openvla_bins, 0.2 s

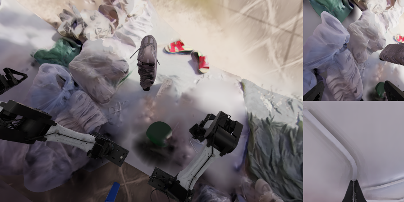R 289 225 997, -3 35 94, 63 73 -26, 3. L -546 -79 600, 13 -28 95, 89 -39 -23, 95. Camera 1034, 0 -33 -94

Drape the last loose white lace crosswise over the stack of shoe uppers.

128 116 92 135 129 118 0 128 128 128 128 128 128 255
